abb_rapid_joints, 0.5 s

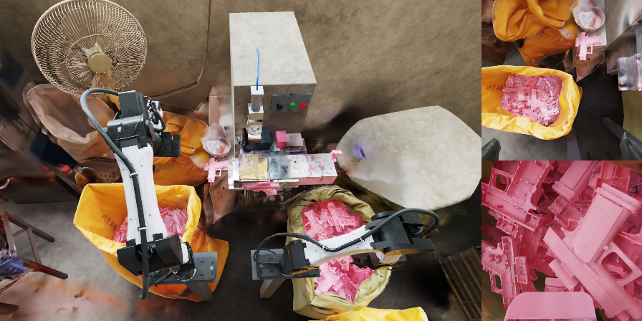R joints -88 135 51 -4 -28 -25, 89 -469 -190, 48 -3 -88, -79 -46 -41, 48. L joints 12 77 99 -83 6 12, 279 212 275, 49 1 -87, -2 -100 -3, 92. Camera -176 1 888, 55 -3 -84, -5 -100 1
T_ROB_R: MoveAbsJ [-88.3,135.1,50.7,-3.5,-28.1,-24.7], vmax, fine, tool0;
T_ROB_R: g_MoveTo 47.8;
T_ROB_L: MoveAbsJ [11.8,77.3,99.2,-83.5,5.6,12.2], vmax, fine, tool0;
T_ROB_L: g_MoveTo 91.8;

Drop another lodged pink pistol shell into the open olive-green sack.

T_ROB_R: MoveAbsJ [-90.8,138.0,51.5,-2.8,-27.3,-26.3], vmax, fine, tool0;
T_ROB_R: g_MoveTo 2.9;
